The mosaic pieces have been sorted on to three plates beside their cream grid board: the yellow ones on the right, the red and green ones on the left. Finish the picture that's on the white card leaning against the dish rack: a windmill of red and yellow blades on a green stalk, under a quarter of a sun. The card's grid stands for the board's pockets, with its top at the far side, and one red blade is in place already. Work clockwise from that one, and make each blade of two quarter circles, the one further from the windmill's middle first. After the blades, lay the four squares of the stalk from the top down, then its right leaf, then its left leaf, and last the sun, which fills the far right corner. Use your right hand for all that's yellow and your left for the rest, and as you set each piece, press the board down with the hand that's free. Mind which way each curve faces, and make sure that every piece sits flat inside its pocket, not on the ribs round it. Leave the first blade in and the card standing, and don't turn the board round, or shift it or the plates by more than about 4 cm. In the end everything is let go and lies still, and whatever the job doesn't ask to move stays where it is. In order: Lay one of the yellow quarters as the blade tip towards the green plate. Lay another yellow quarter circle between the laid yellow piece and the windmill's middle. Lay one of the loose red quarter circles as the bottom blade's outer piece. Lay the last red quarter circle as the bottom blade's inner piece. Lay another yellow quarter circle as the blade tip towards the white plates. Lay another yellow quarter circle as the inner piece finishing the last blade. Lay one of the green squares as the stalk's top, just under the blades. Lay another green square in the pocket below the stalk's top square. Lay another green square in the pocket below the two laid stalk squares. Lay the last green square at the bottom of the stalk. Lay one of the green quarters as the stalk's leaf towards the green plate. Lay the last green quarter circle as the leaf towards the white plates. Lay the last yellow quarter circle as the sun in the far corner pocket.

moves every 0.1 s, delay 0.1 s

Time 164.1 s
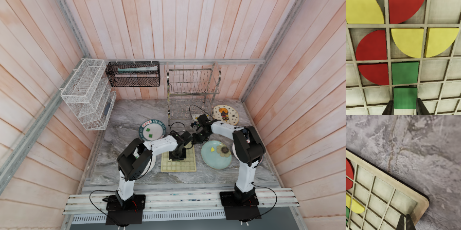C552 R535721360455589497584543534002 L511721332511599499599489502023

R515523491496501490500 L495498506
R515523491496501490500 L496499504
R515523490496501490500 L497500504
R515523490495501490500 L496500504
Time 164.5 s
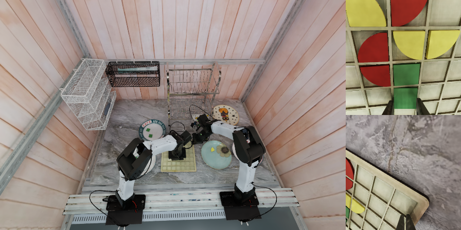C552 R535721360455589497584543534002 L511721333511599498599489502023

R515523490495501490500 L496499504
R515523490495501490500 L496500504
R515523490496501490500 L497499504
R515523491496501490500 L497499504
R515523490495501490500 L497499504
R515523490495501490500 L497500503
R515523490495501490500 L498499503
R515523490496501490500 L498499503
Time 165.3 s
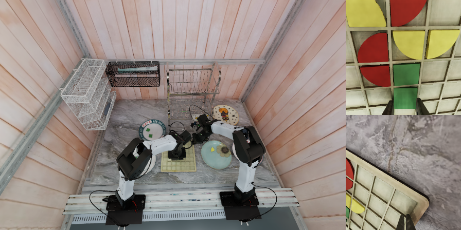C552 R535721360455589497584543534002 L511721333512599498599488502023

R515523490496501490500 L498500503
R515523490495501490500 L498500503
R515523490495501490500 L498500503
R515523490495501490500 L498500503
R515523490495501490500 L498500502
R515523491496501490500 L498500502
R515523491496501489500 L498500502
R515523490495501489500 L499500502
R515523490495501489500 L499500502
R516523491496501489500
R516523492496501490500
R516523492496501490500
R516523491496501489500
R515523490495501489500
R515523490495501489500
R516523491496501489500
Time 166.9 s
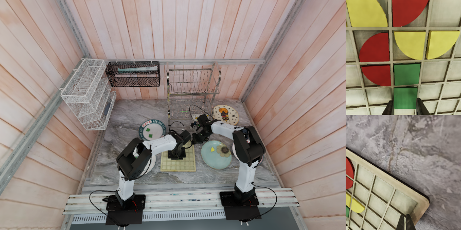C552 R535721361455589497584543534002 L511721333511599499599489502023

R516523492496501489500
R516523492496501489500
R516523491496501489500
R516523491496501489500 L501501500500500500514
R516523491496501489500 L500501499500500500511
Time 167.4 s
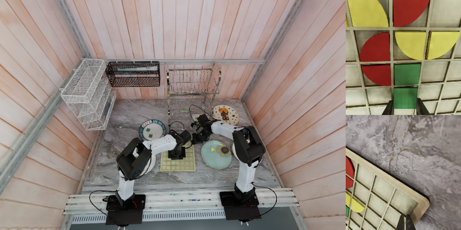C552 R535721361455589497583543534002 L510721334511599499599489502026

R516523491496501489500 L501500499500500500508
R516523491496501489500 L506500494497502498500
R516523491496501489500 L508500491497502497500
R516523491496501489500 L508500491496502497500
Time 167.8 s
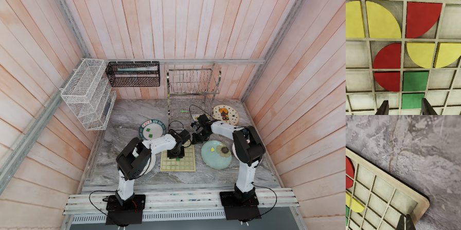C552 R535721361455589497583543534002 L508721336508600502600492503035

R516523491495501489500 L507500493497502497500
R516523491495501489500 L505500494498501498500
R516523491496501489500 L504500496
R515523491496501489500 L502501498
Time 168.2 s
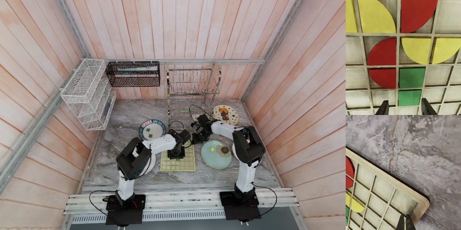C552 R535721361455589497583543534002 L510721334510599500599490502035

R515523492496501489500
R516523491496501489500
R516523491496501489500
R516523491496501489500
R516523491496501489500 L499492501
R516523491496501489500 L499484501
R516523491495501489500 L494472506500501500500
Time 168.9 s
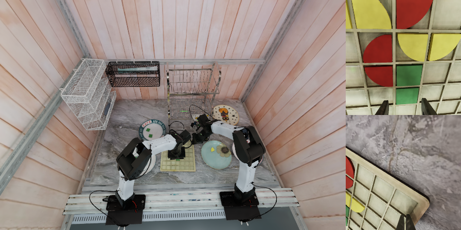C552 R535721361455589497583543534002 L510720334510599499599490502035

R516523491495501489500 L489463511501502500500
R516523491496501489500 L476463522502505501500
R516523492496501489500 L462467532503506502500
R516523492496501489500 L449477541504508503500
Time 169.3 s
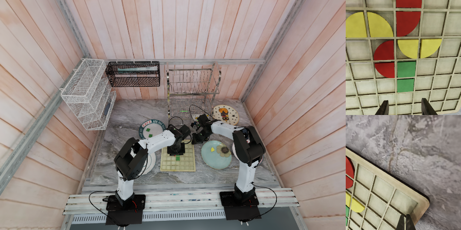C552 R535721361455589497583543534002 L507711340511599501599489500035

R516523491496501489500 L443484546504510504500
R515523491496501489500 L440489550505512504500
R516523491496501489500 L441492554506514504500
R516523491496501489500 L441499554505515505500
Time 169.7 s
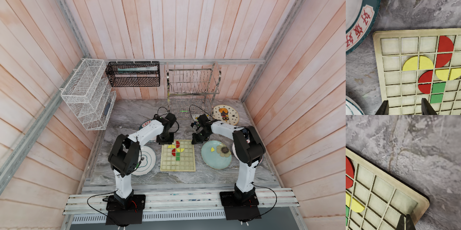C552 R535721361455589497583543534002 L488706357510599505599490495035

R516523491496501489500 L442508553503515506500
R516523491496501489500 L444513549502515506500
R516523491496501489500 L447514547502515506500
R516523491496501489500 L454515541503515506500
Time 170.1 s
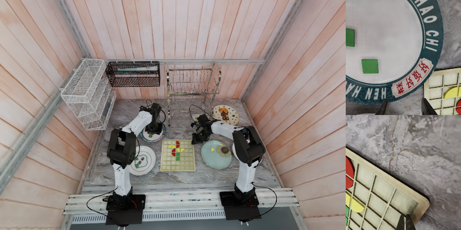C552 R535721361455589497583543534002 L470708374507599509599494486035

R516523491495501489500 L459517537503514505500
R517523491495501489500 L468521529502513505500
R516523491496501489500 L473524525502511504500
R515523491496501489500 L483524518503508503500
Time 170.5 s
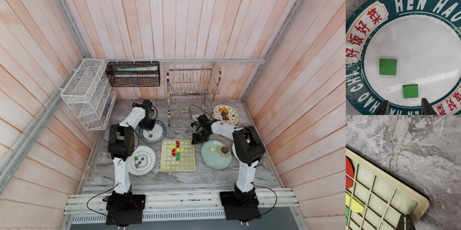C552 R535721361455589497583543534002 L459714383504599509597498475035

R515523491496501489500 L490523513503506502500
R516523491496501489500 L494517509502504501500
R516523491496501489500 L495515504
R516523491496501489500 L495514501
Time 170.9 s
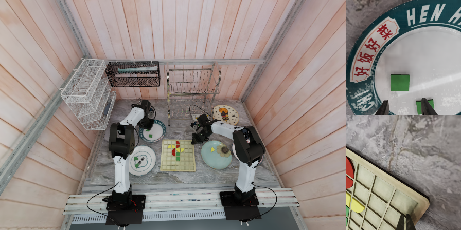C552 R535721361455589497583543534002 L457716386504599512596500471035

R516523491496501489500 L494512500
R517523491496501489500 L494511499
R517523491495501489500 L495510498
R516523491495501489500 L497507498
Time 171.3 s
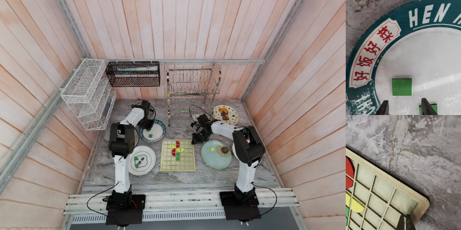C552 R535721361455589497583543534002 L456719386504599511595500470035

R516523491496501489500 L499503500
R515523491496501489500
R515523492496501489500
R516523491496501489500
R516523491496501489500 L499504500
R516523491496501489500 L498507500
R516523491496501489500 L498510499
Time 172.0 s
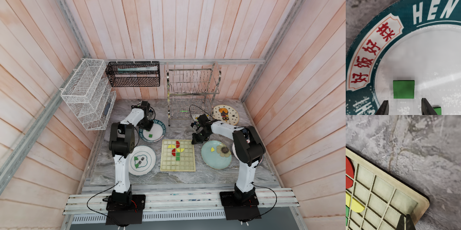C552 R535721361455589497583543534002 L456720386504599511595500470035

R516523491496501489500 L498510499
R516523491496501489500 L499508500
R516523491496501489500 L500507501
R516523491495501489500 L500504501
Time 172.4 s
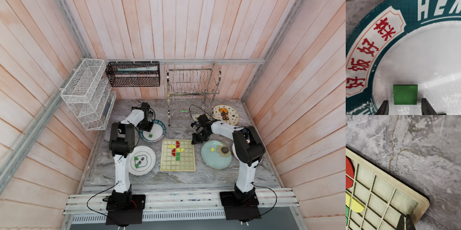C552 R535721361455589497583543534002 L456723386503599511595500470035

R517523491495501489500 L500503500
R516523491496501489500 L500503500
R515523491496501489500 L500503500
R515523491496501489500 L500503500
R516523491496501489500 L500503500
R516523491496501489500 L500503500
R516523491496501489500 L500503500
R516523491496501489500 L500503500500500500479
R516523491496501489500 L500503499500500500479
